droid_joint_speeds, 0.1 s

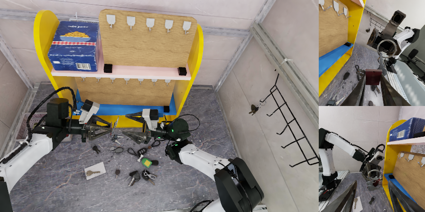R joints 28 96 49 62 -53 12, 311 14 302, 14 98 17, 99 -14 0, 66. L joints -9 94 60 -3 79 12, 325 85 250, 0 -99 -10, -92 -4 40, 29. Camera 1 2 861, 57 -16 -81, -9 -99 14

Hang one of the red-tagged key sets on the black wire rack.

[0.11, 0.14, 0.18, -0.06, 0.07, -0.03, 0.28, 0.00, 0.00, 0.00, 0.00, 0.00, 0.00, 0.79]
